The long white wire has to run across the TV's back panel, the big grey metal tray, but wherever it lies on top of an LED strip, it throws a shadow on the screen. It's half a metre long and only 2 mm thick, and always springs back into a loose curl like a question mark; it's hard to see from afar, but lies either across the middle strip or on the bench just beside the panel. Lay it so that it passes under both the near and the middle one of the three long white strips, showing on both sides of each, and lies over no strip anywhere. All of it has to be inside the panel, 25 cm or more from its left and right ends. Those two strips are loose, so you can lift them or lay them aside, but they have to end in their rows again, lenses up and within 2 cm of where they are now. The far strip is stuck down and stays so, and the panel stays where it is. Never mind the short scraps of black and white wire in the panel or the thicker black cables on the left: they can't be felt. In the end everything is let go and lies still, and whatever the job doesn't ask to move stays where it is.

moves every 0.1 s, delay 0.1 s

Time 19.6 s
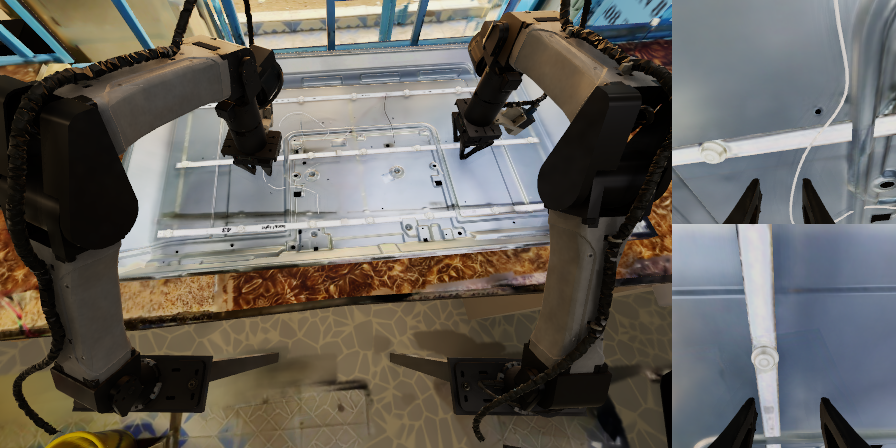C567 R569635351500600494509494401047 L460633334497600496600502490031

R498504507504499500500 L504507503503502499500
R498504507504499500500 L504507503
R498504507504499500500 L504507503
R498504507503499500500 L504506503
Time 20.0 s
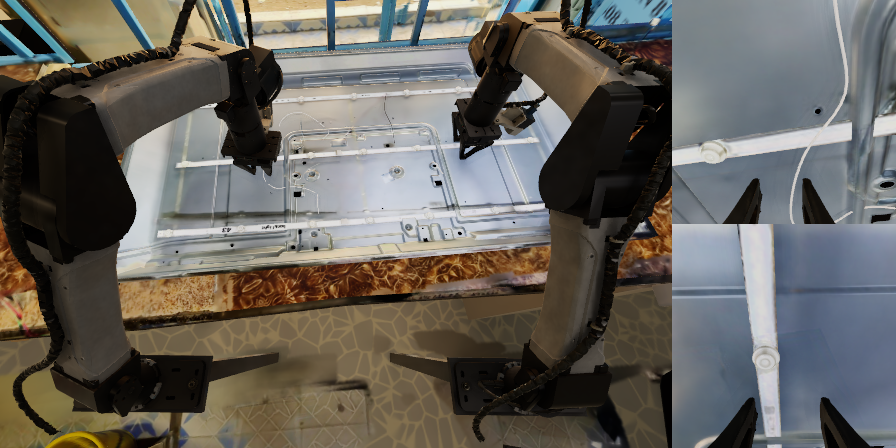C567 R569635351500600496509496401047 L460633334498600497600502490031

R499504506 L504506503
R499503504 L504507503
R499503503 L504506503
R499503503 L504506503
R499503503 L504507503
R499503503 L504507503
R499503503 L504506503
R499503503 L504506503
R499503503 L504507503
R499503503 L504507503
R499503503 L504507503
R499503503 L504507503
R500502504501500500481 L504507503502502499487
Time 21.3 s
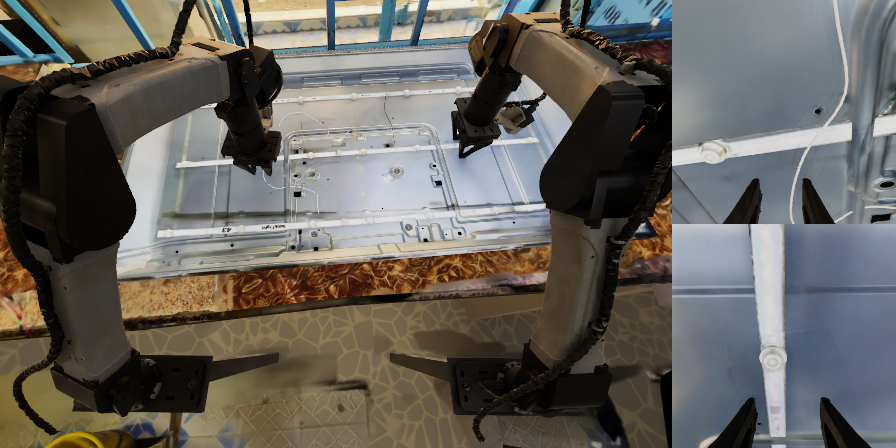C567 R569635352500600497509497400047 L460633334498600497600502490031

R500502506501500500481 L504507503502502499487
R500502505500500500477 L503506503502502500484
R501502504500500500486 L501506502501501500490
R502503500499501500493 L501506501500501500495
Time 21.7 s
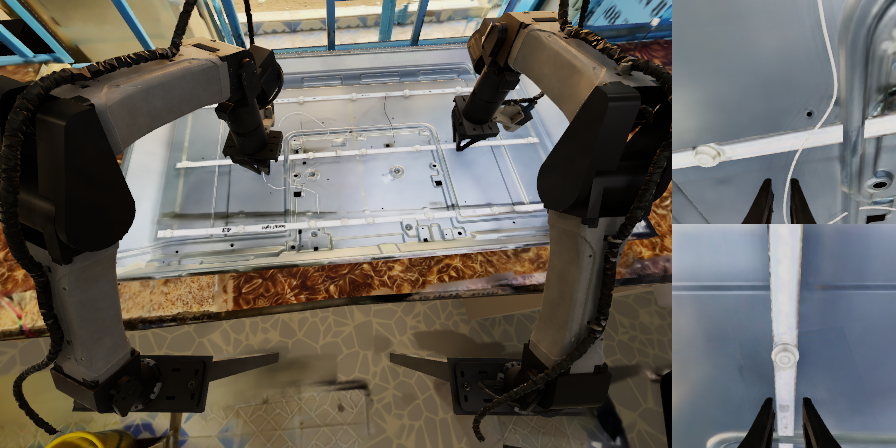C567 R569635354500600499510499401019 L461633334499600498599500490012

R502503497 L501506500
R502503497 L501506500
R502503497 L501506500
R502503497498501500485 L501506500500501500490
R502502497498500500485 L501506500500501500490
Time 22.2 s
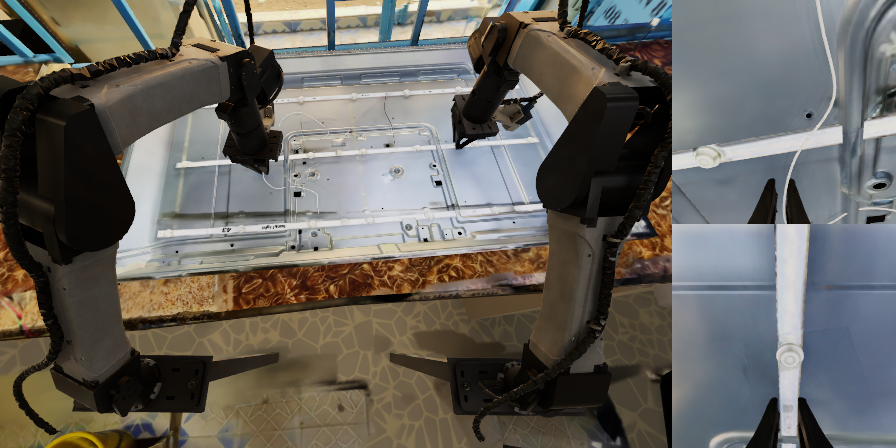C567 R569635354500600499510499401013 L461633335499600499599500489001

R501502498498500500488 L500506499
R502502498498500500488 L500506499
R501502498499500500488 L501506499
R501502497 L501506499
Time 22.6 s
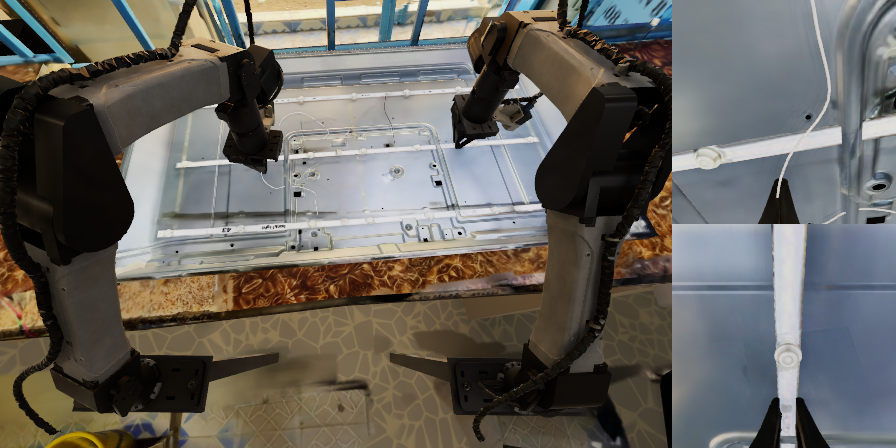C567 R569635354500600499510499401013 L461633335500600499599500489000

R501502497 L501506499
R501502497 L501506499
R501502497 L500506499
R501502497 L501506499
R501502497 L501506499
R501502497 L500506499
R501502497 L501506499
R501502497 L501506499
R501502497 L500506499
R501502497 L500506499
R501502497 L501506499
R501502497 L501506499
R501502497 L500506499
R501502497 L500492499
R501502497 L501478499
R501502497 L501458499
R501502497 L501437500
R501502497 L501422498502500499500
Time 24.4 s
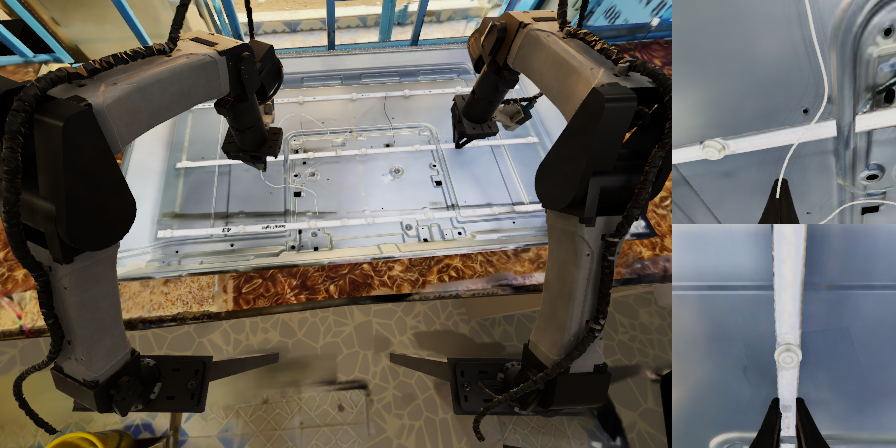C567 R569635354500600499510499401013 L462629336499600499599500489000

R502502497 L500418491504500498500
R501502497 L502421479504500498500
R501502497 L506418473506500497500
R501502497 L505429477507499497500
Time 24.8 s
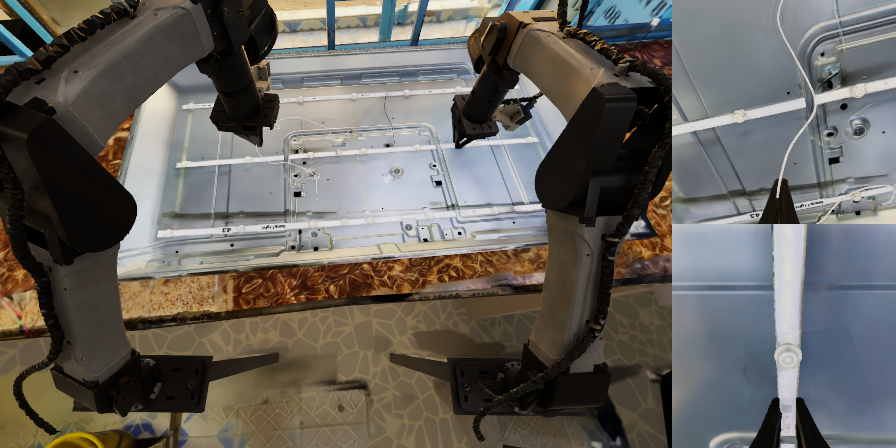C567 R569635354500600499510499401013 L464612337501600503599499488000

R501502497 L508428476510498494500
R501502497 L509431473511497493500
R501502497 L506444478509497494500
R501502497 L503457484507497496500
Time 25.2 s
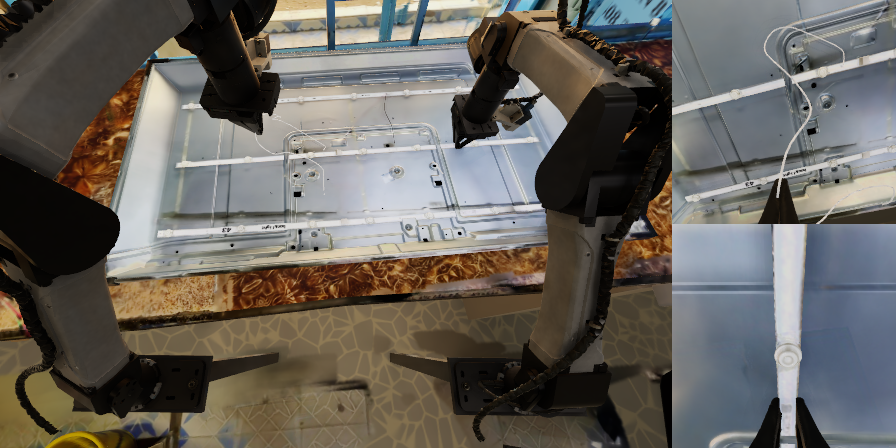C567 R569635354500600499510499401013 L468597331505599510599497486000

R501502497 L498470490504497497500
R501502497 L496477494503497498500
R501502497 L495477496503497498500
R501502497 L496477496504497498500
